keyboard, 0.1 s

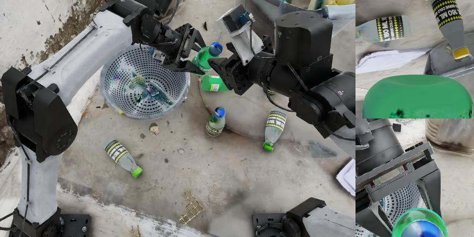R 97 434 343, -55 50 67, 73 -11 68, 53. L 69 530 395, 81 58 -10, 31 -27 91, 49. Camera 742, 1 91 41, 100 -1 0

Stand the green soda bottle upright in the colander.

R> a1 f1 w1 x1 L> x5
